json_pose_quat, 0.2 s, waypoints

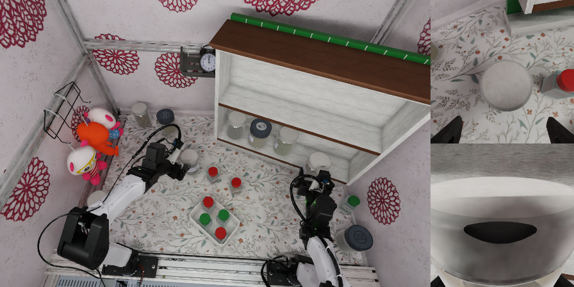R 327 -365 206, 98 -17 -8, -17 -99 1, 80. L 383 157 143, 63 -40 -67, -54 -84 -1, 92. Camera -91 -3 982, 57 2 -82, 5 -100 1
{"right": {"position": [0.327, -0.365, 0.206], "rotation": [0.060, 0.731, -0.060, 0.677], "gripper": 0.080}, "left": {"position": [0.383, 0.157, 0.143], "rotation": [0.110, 0.876, -0.260, 0.391], "gripper": 0.092}}

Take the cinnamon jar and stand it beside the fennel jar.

{"right": {"position": [0.356, -0.369, 0.201], "rotation": [0.061, 0.732, -0.061, 0.676], "gripper": 0.066}, "left": {"position": [0.406, 0.144, 0.145], "rotation": [0.114, 0.868, -0.259, 0.408], "gripper": 0.093}}
